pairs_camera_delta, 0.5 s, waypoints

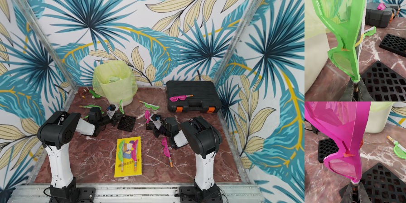R -17 149 847, -78 -21 59, 57 -64 52, 9. L -203 87 887, 77 -26 58, 59 63 -51, 9. Camera 793, 1 -62 -79

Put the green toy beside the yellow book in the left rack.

R: position x=+1 y=-1 z=+1 rotation rx=+0.2 ry=+0.5 rz=+0.4 grip=-9 | L: position x=-1 y=+0 z=+1 rotation rx=-0.4 ry=-0.3 rz=-0.5 grip=-9
